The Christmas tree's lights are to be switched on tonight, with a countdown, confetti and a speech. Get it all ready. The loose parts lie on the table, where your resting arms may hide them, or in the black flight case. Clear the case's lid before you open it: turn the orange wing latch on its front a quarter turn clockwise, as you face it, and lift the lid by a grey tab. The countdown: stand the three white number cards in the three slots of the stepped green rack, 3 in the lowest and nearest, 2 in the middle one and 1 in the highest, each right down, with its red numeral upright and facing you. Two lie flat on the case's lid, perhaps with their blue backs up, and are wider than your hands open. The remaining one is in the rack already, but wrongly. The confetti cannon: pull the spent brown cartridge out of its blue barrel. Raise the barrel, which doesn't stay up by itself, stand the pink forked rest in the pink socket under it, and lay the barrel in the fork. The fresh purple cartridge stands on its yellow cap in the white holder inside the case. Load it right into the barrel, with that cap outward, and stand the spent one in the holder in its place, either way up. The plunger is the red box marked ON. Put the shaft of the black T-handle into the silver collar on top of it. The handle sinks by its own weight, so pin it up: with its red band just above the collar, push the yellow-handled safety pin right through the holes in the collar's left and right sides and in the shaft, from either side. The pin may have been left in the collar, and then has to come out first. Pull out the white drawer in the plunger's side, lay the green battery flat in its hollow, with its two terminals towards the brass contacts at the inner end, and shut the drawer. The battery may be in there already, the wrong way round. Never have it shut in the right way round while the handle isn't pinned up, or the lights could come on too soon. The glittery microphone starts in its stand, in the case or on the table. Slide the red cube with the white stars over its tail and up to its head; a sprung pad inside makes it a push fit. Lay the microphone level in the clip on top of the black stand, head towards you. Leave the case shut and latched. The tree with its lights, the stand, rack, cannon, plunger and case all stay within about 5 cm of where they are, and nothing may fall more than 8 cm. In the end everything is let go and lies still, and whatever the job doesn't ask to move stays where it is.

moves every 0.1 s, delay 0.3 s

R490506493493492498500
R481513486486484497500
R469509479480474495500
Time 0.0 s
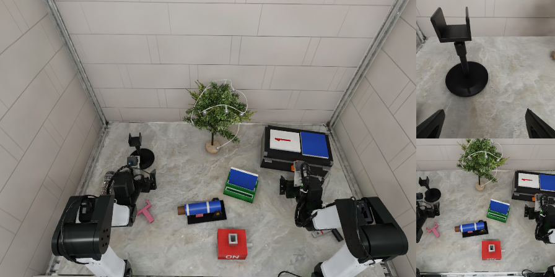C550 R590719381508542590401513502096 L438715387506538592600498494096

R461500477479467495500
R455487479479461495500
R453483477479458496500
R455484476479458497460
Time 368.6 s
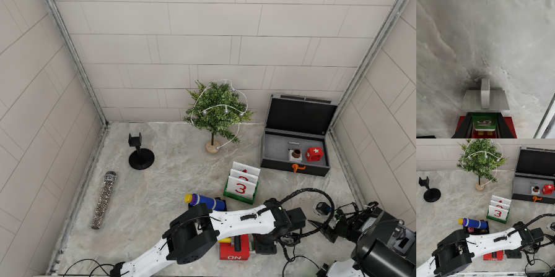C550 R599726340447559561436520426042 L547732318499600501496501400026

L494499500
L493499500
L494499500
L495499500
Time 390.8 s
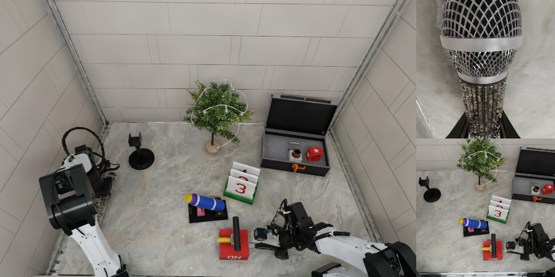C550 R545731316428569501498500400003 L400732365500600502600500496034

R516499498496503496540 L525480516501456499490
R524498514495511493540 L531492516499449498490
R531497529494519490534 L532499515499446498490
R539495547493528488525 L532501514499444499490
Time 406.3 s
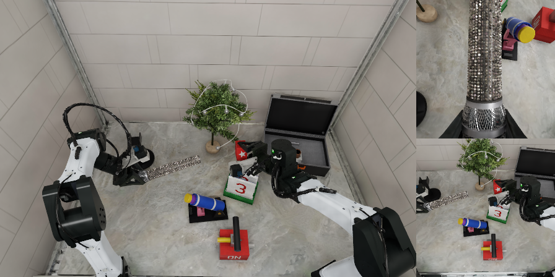C550 R525681384435532569513594469052 L447695366567574508521491403044

R466486497513497500490
R473487499509500501490
R476489498506501502490
R478492497505501501490
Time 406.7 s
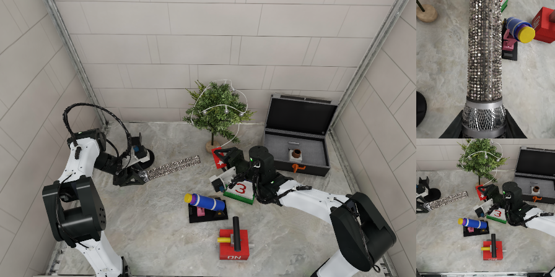C550 R509685380427529562525596484052 L447695366567574508521491403044

R486493499504501501490
R493492502504502501490
R499490504503502502490
R500489505503502502490
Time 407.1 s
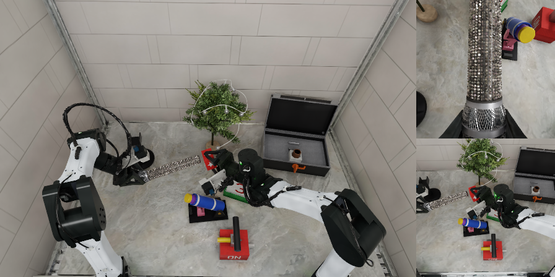C550 R501685378426528561526596487052 L447695366567574508521491403044

R499489504503502502490
R499489504503501502490
R499491503503501502490
R500495501
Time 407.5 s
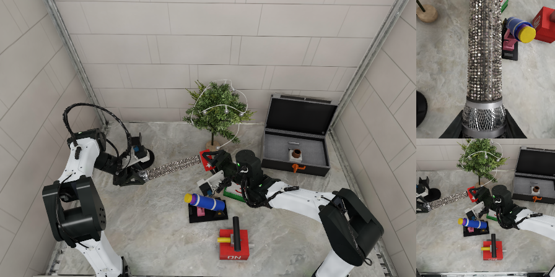C550 R501685379427528562525596487052 L447695366567574508521492403044

R500498500
hold
hold
hold
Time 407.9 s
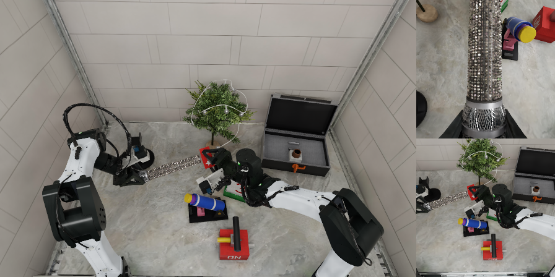C550 R501682380427525564524597490052 L447696366567574508521491403044

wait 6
R499501499
R498501499499501499490
R497500498
R497499498
R496499499
R496498500
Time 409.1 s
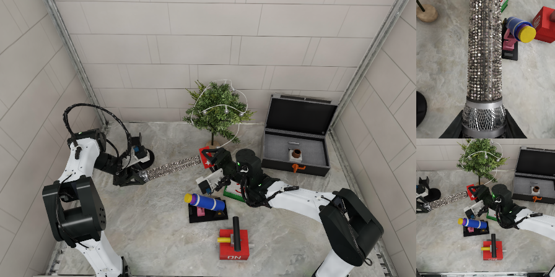C550 R500682379427524564524597490052 L447696366567574508521491403044

R495499501
R494499501500501500490
R492500501
R490501501
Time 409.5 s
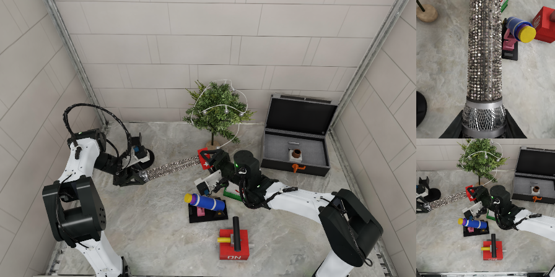C550 R499682378427525564524597490052 L447696366567574508521491403044

R487500499
R484499498
R488497499
R493496500
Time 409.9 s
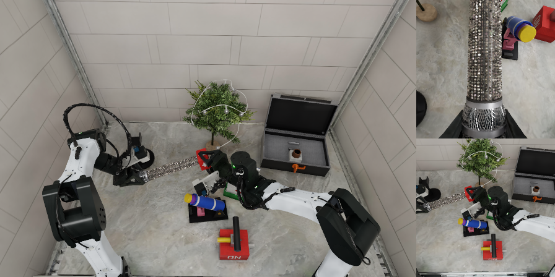C550 R497683378428526565525596490052 L447696366566574508521491403044

R496495501
R497495501
R497495500
R497495501
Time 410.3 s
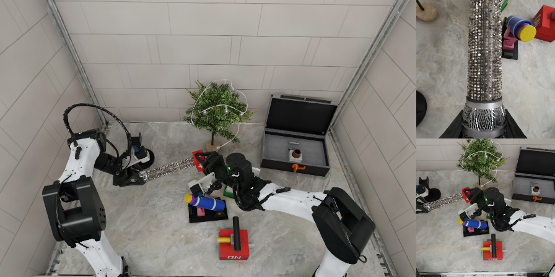C550 R495684377428526565526596490052 L447696366566575507521491403044

R497495501
R497495501
R498496500
R499497499
R499498499
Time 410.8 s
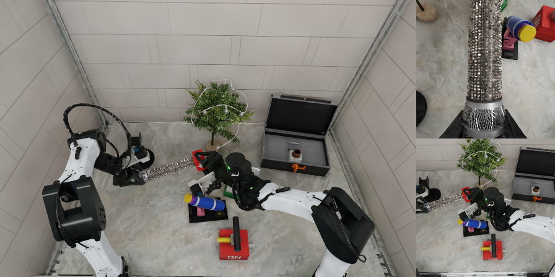C550 R494684378428525565525596490052 L447696366567574508521491403044

R499498499
R499498499
R499498499
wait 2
R500498500500498501490 L503499501
L506499503499499500490
R500498500499497501490 L509498504
R501498501499497501490 L511497505
R501499501499497501490 L512496507
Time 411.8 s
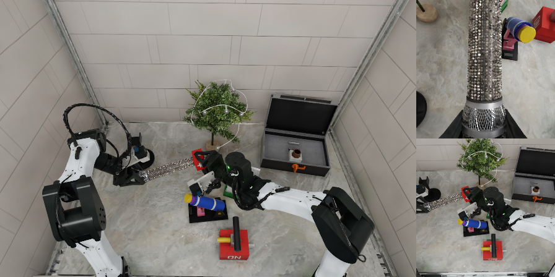C550 R494683378428525565524596490052 L447696366567574507521491403044

R501499501 L512496508
R501498501 L513495509503499501490
R500498500 L513494509503499501490
R499497500 L514493509504499501490
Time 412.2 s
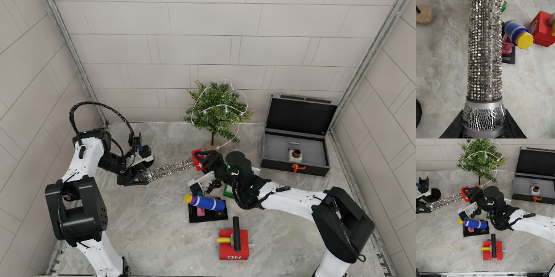C550 R494683378427526563525596489052 L452696366567574505521488403044

R498497500 L514492509504498501490
R498496500 L515491510504499502490
R498496500 L516491510504499502490
R499496500 L516491510504499502490
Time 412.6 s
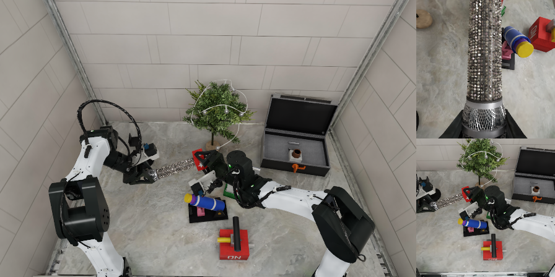C550 R494684378426526562525596488052 L456695367568573504521487403044

R499496500 L515490511505499502490
R499496501 L515490511506499503490
R498495501 L515489512506499503490
R498495500 L515489512506499503490
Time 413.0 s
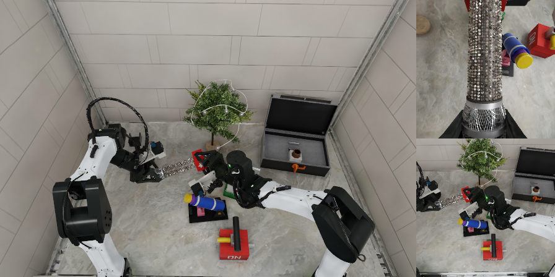C550 R494684378426527562525596488052 L462694368569573503521485403044

R498496500 L515490512506499503490
R499496500 L514490511506499504490
R499496500 L513491511506499504490
R498496500 L511491510506500504490
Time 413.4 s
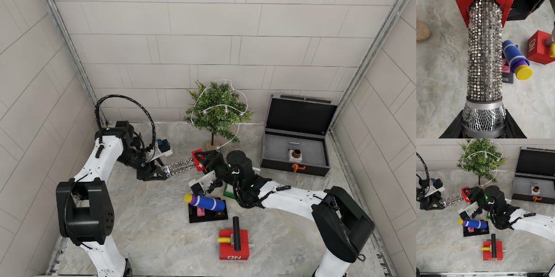C550 R494684378426527562525596488052 L468693369569572504521485403044

R498496500 L509492509506501504490
R498496500 L505493507506501504490
R499496500 L502495506506501503490
R499497500 L500496506505501503490
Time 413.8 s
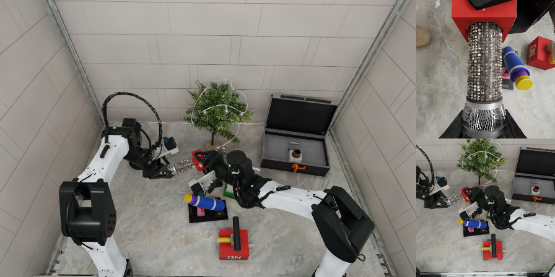C550 R494684378426526562525596488052 L472692370569572504521485403044

R499497500 L500496505505501503490
R499498500 L500496505505501503490
R499498500 L500496505505501503490
R499498499 L500497504505501503490
R499498499 L500497503504501503490
L499498502503500502490
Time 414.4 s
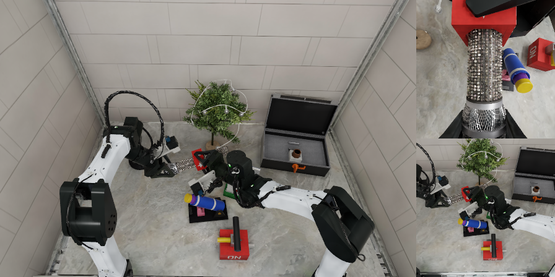C550 R494683378426526562524596489052 L473691371569573505521486403044

L499499502
hold
hold
hold
